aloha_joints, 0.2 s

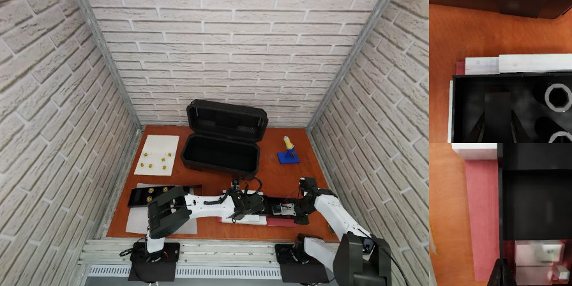R joints -7 64 31 -58 -12 -95, 144 -288 38, 0 20 -98, 100 -4 0, 3. L joints -71 108 71 -42 -29 -66, 197 -29 62, 51 -2 -86, -4 -100 -1, 23. Camera -118 60 895, 63 0 -78, 1 -100 1
[-1.248, 1.884, 1.246, -0.729, -0.506, -1.148, 0.25, -0.118, 1.122, 0.545, -1.004, -0.203, -1.650, 0.03]

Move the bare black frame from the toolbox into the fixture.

[-1.245, 1.883, 1.244, -0.733, -0.492, -1.150, 0.21, -0.117, 1.122, 0.544, -1.004, -0.201, -1.650, 0.16]
